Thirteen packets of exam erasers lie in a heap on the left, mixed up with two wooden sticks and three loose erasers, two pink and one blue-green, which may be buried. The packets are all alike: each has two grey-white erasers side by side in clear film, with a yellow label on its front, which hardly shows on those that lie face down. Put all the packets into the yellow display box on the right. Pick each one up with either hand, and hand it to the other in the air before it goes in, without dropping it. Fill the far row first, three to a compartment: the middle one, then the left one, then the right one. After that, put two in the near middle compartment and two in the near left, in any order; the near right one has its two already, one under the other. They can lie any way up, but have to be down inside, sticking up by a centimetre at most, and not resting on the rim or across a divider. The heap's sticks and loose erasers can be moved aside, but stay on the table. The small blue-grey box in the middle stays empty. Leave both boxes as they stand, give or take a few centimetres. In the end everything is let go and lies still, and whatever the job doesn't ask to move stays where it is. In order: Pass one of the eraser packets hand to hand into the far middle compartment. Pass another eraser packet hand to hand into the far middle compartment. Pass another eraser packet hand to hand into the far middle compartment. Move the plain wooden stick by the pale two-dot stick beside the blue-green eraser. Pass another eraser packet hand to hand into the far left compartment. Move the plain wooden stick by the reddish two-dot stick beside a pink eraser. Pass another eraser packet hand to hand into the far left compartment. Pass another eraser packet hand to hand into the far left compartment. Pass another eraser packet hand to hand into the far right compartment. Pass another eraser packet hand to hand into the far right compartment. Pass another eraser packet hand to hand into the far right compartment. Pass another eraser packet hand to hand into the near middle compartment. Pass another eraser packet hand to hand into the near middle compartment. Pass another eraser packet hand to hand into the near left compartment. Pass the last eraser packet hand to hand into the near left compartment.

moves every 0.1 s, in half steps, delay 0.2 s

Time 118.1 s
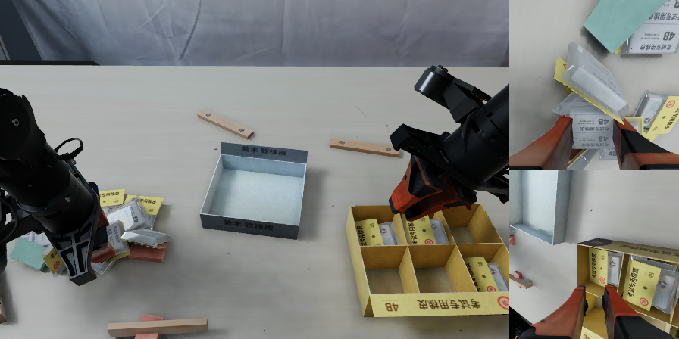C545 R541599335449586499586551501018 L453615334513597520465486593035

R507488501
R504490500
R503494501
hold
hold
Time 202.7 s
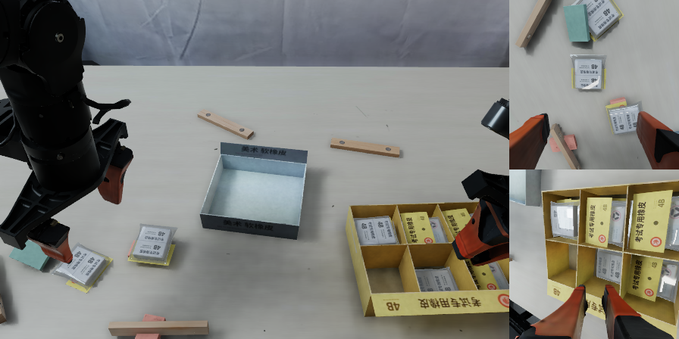C545 R555599320451587500587549503018 L454597325491600502537502593081

hold
hold
L482524500501502502485
L464546501502504504485
L462566500503504505492
L470568503502504504500
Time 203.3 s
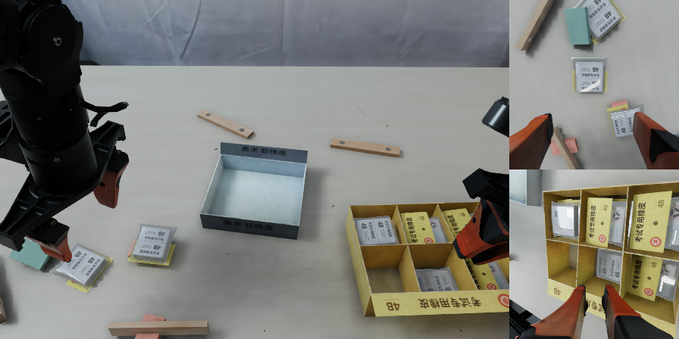C545 R555599320452587500587548503018 L452599325490600502538502593070

L481558503
L490552503
L495544503499502503500
L496540500
L496532500
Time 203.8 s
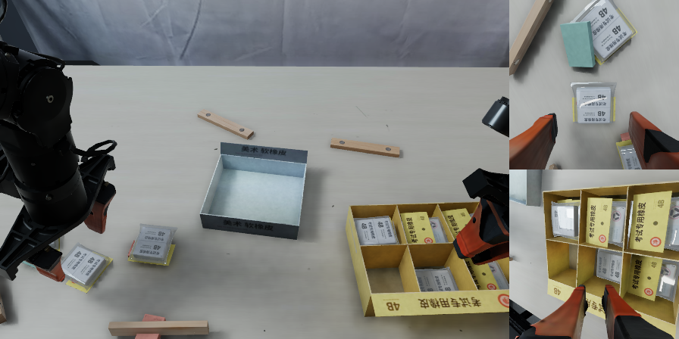C545 R555599320452587500587548503018 L447610325489599504540501592066

L497528499
L499526498
L499524498
L497524499
L497526499
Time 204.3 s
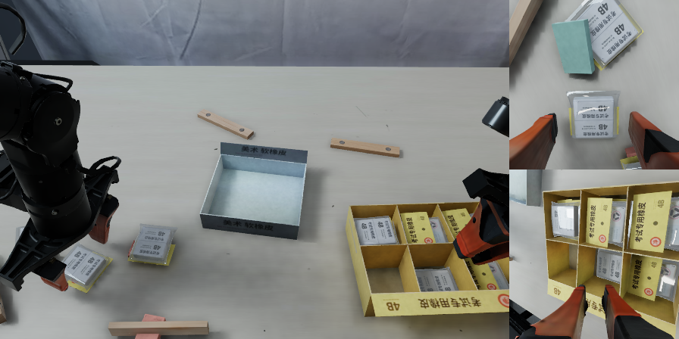C545 R555599320452587500587548503018 L446615326488599504541501591066

L496522497
L498516496
L498512496
L498510496
L498508496
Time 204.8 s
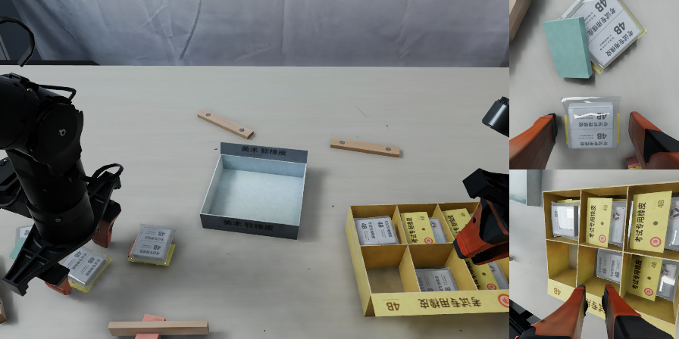C545 R555599320452587500587548503018 L446618326489599505541500591066

L499508494
L499506494
L499504498
hold
hold
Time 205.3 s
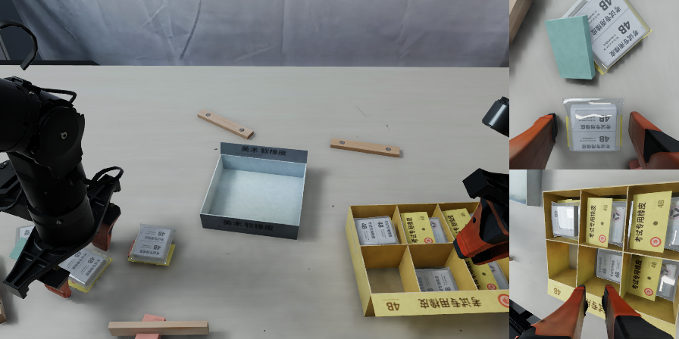C545 R555599320452587500587548503018 L446619326488599504541502591066

hold
L500500500500500500460
L500500500500500500460
L500500500500500500460
L499500498500500500460
L499504494498500501464
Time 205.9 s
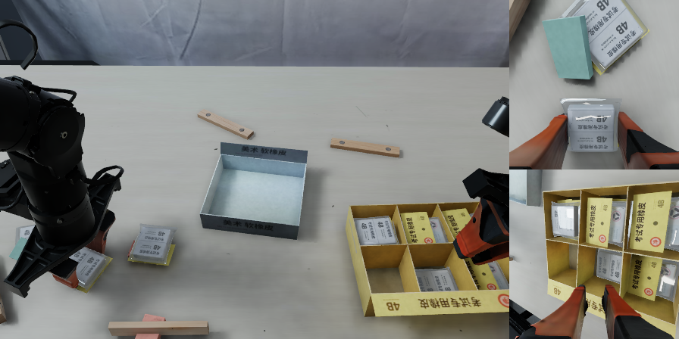C545 R555599320452587500587548503018 L446619326488599505541501591039

L499504494498500501465
L500504496498500501465
L498504496
L498504496
L498504496
L498502496
L498502496
L498502496
L498502496
L498502496
R472494503505502504522 L507474496497498495490
R442486506509502509522 L517444498497494490490
R425484508510502510510 L523424497498494488490
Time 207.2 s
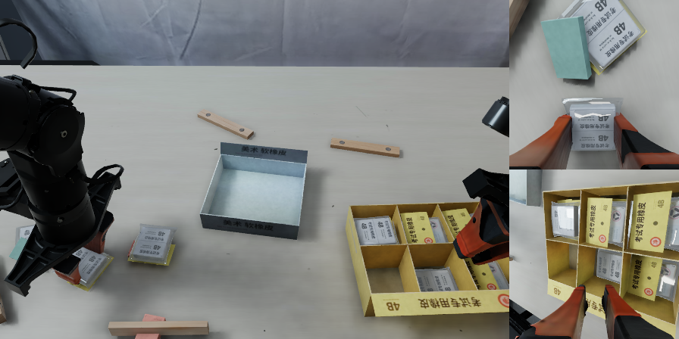C545 R555599320452587500587548503018 L446619327488599505540500591036

R414484509512504514500 L545412508501490477490
R413486510512506514500 L560410516505490468490
R417488510510506515500 L565418515505488466490
R417490510510506515500 L574424515505490463490
R414490509508506516500 L580428514505490463490
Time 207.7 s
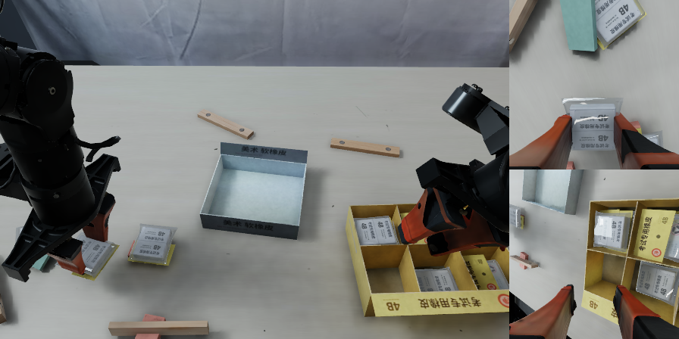C545 R540595321445583507583555507039 L452609324498600499534502594036

R419490509508508514500 L580432514505490463490
R417488510506508515500 L584434514507492462490
R415488511506508515500 L588434512508494460490
R420488511504508516500 L587436510509494461490
R420486511504508516500 L589438509509496461490
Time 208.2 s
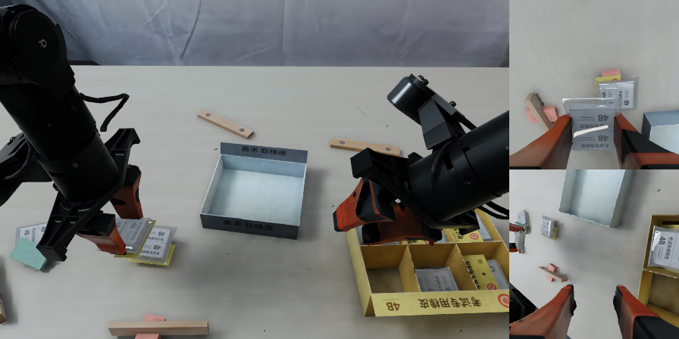C545 R522592323437577513578562509039 L465601325520598497524498597036

R419484514502510517500 L590438511511496460490
R423484516502508517500 L584438512512498459490
R427478516500510518500 L576436512514498463490
R435474514498508517500 L566438508513498466490
R443474512499508514500 L556444504512500471490
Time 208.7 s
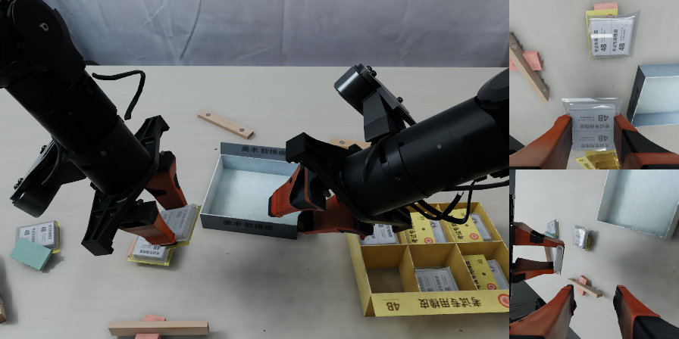C545 R506588324429568517570571508039 L480595325541591498518494598036

R454478511498508513500 L549450503512500476490
R469488510498506508500 L537454505511500483490
R484498508497506504500 L534454505511500487490
R492506506 L533452503510502490490
R496508505 L533450503511502492490
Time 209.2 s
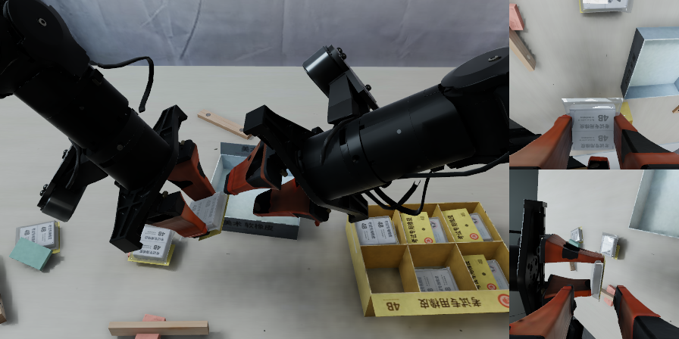C545 R496582326424562519563577506039 L488591324552585499515491598036

R496508505 L532448505511500492490
R497508504 L529448507511500492490
R498508505 L527450508512500493490
R497506504 L527450508512502493490
R499506503 L524452507512502493490
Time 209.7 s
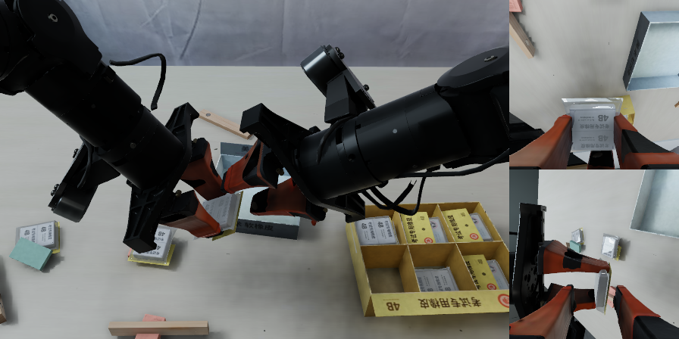C545 R496582326424561520563577504039 L491589323553585499515492599036

L520454508512502493490
L516458509512502493490
L515458510511502492490
L514460509511502492490
L514460509511502492490
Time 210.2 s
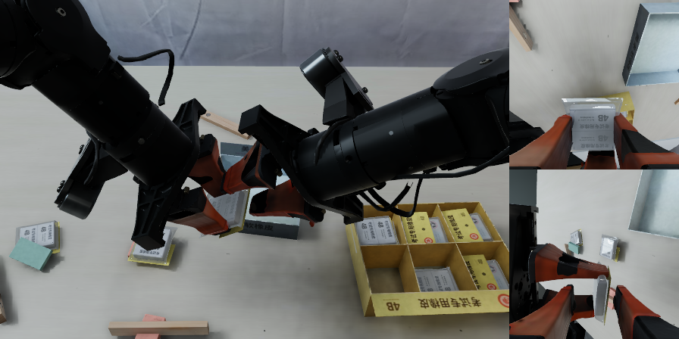C545 R496583327424562520563577503039 L493588323553585500515491598036

L511466508510502493490
L509478504506500494490
L505490502
hold
hold
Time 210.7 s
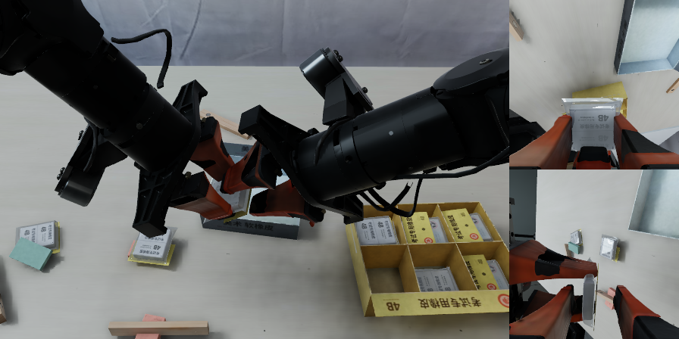C545 R496583327424562520564577504039 L494584324556583503515486598035

hold
hold
R500500500500500500461
R500500500500500500461
R500500500500500500476
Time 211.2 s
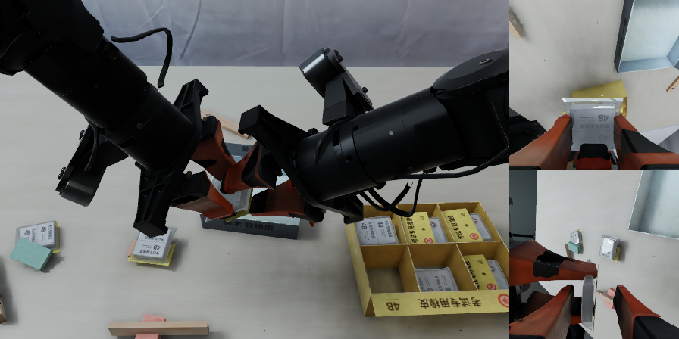C545 R496583327424562520564577504032 L495583324556583503515486598035

R504504498499500498490
R504504500499500498492
R504504500499500498492
R504504500501500497492
R503504501
R503504501
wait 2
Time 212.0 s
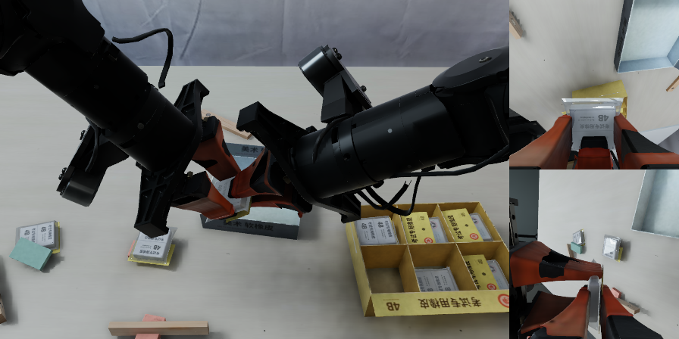C545 R495582327423561520563578503009 L495583324556583504515486598035

hold
L497502499500500500540
L497502499500500500540
R516492496 L472504503503508505540
R526476493 L445510507506516511520
R550470487497500504492 L434514508512526518505
R565468481498496501492 L437516504515534524500
R545474483 L458514502509526518500
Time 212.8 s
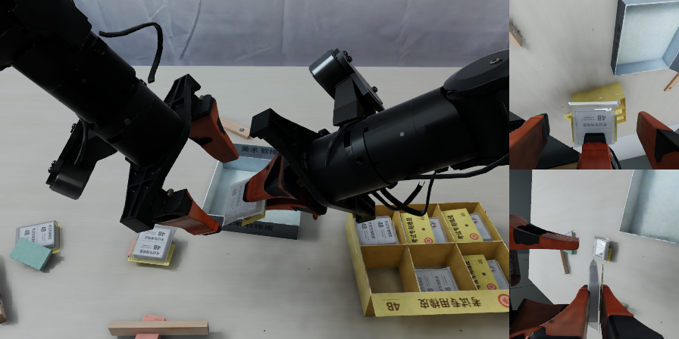C545 R500584327426564521566575504009 L491583325555584504519483597081

R548482484497494499492 L462512505510528519500
R559486482497494495492 L458516506511530521500
R543486484496496497492 L466516504508524519500
R551492484496494497492 L464522505508528519500
R560498484495494496492 L460528505508532523500
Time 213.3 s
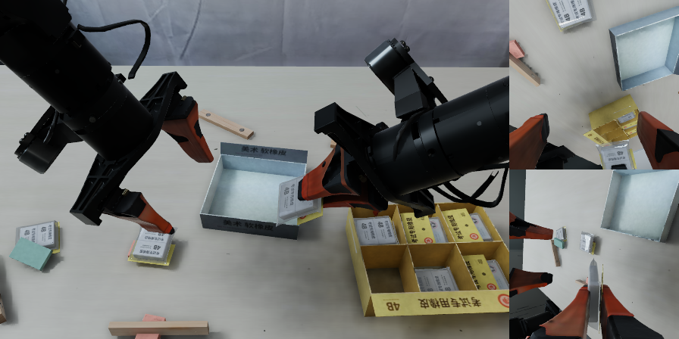C545 R513582325428567519569572506009 L482585326545589503540477589082

R544496485496494497492 L466526504506526520500
R547500486497492495492 L464526505507526521500
R556504486497492495492 L461528507508530523500
R544500488496494497492 L470524507505526518500
R546506489495494496492 L469526505504528520500
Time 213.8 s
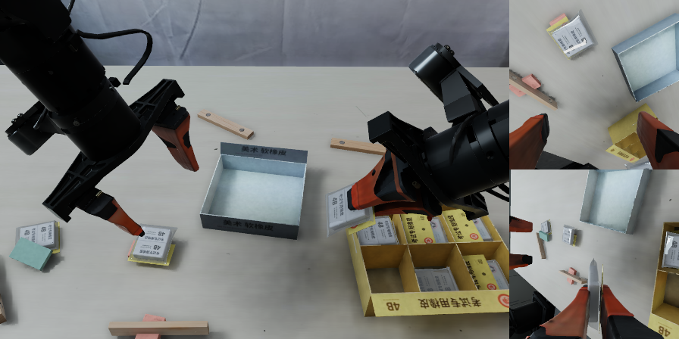C545 R525584324432572516573568506009 L476587327535594502557477579082

R555514489493494495492 L467528506505532522500
R543510491494494497492 L472526503503526519500
R545516492491494496492 L472526503504528520500
R549518494491494496492 L477526503503530523500
R539514497492494498492 L480524501502528521500
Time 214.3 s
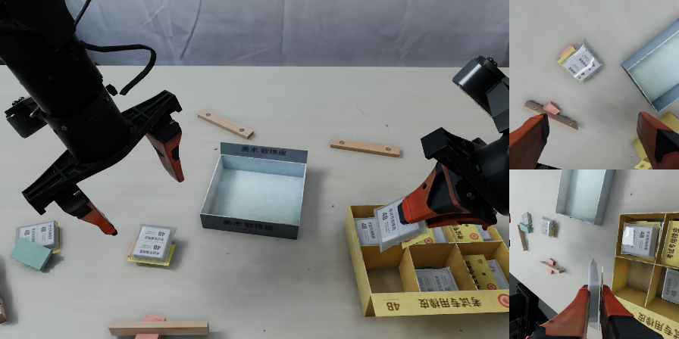C545 R538588322436576511577563507009 L470591328524597502573480565082

R535514497492494498492 L483524502502528521500
R529514498492494498492 L485522501501526520500
R527512499492496498492 L487520500500524518500
R521508500492498498492 L488518499501520515500
R513506500493498499492 L491518500501518515500
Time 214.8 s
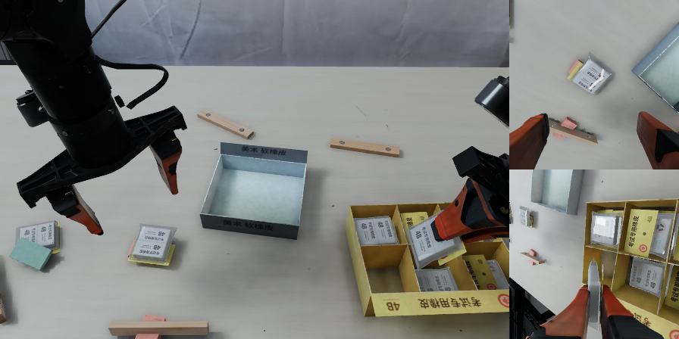C545 R547593321440580504580560506009 L466594329514599502585487551082

R507506501493498499492 L493518499499518514500
R503506501492498502492 L493518499499516514500
R503506501492500502492 L493516499499516514500
R501504502492500502492 L495514498499516512500
R502504504494500501492 L496514500499516512500
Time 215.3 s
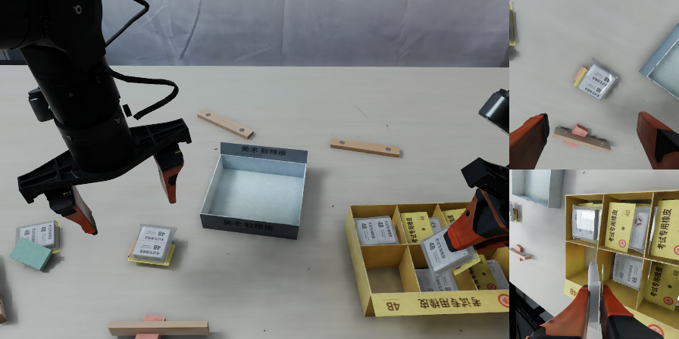C545 R551597321443582499582557505009 L465595329507600502591493542082

R501502502494500501492 L496512500499512512500
R499496503 L496512500498508510500
R495492503 L496510500498506508500
R493490504 L496510500497504506500
R492490502 L496510500497504504500
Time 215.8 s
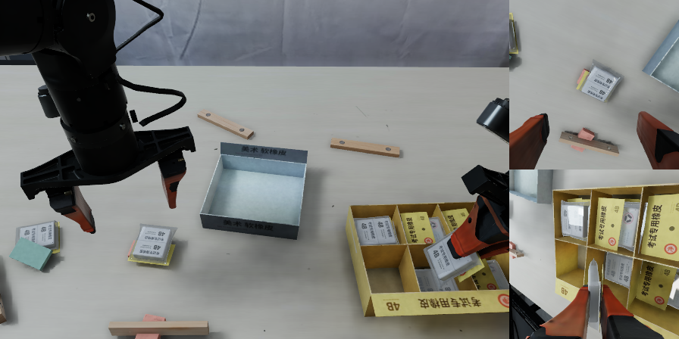C545 R553600321445583496583556504009 L464596329503600503593496535082

R492490502 L496510497497504504500
R492492502 L496508497
R495494503 L497506499
R495496503 L499504498
R496498502
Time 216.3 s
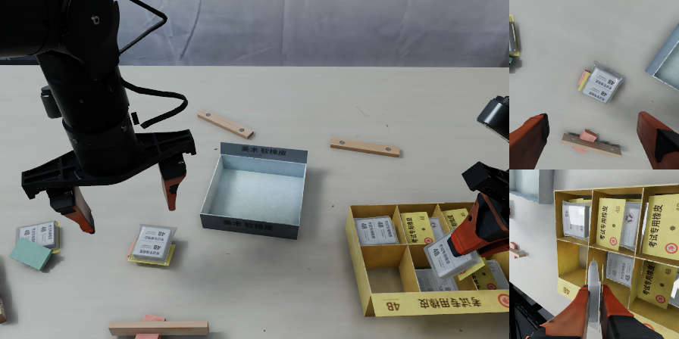C545 R553599321444583496583556503009 L464597329502600502594498534082

hold
hold
hold
hold
R499508498 L502504504503514501484
R497518499 L506508506504530500484
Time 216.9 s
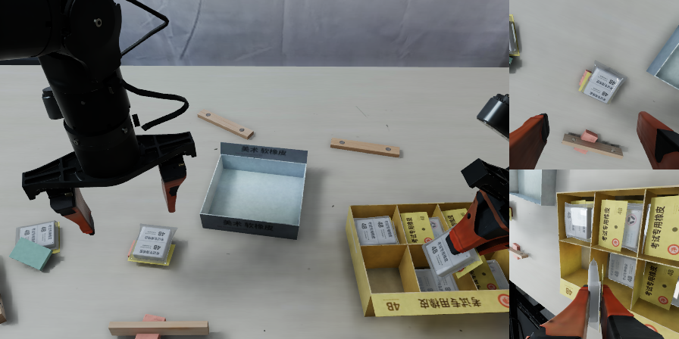C545 R552599321443582496582557503009 L464597329501600502594498534082

R497528499 L507518510507542501492
R497536499 L508530511507546501500
R497538499 L509542513509548500500
R497536499 L509550513509548500500
R497530499 L509552513509540500500
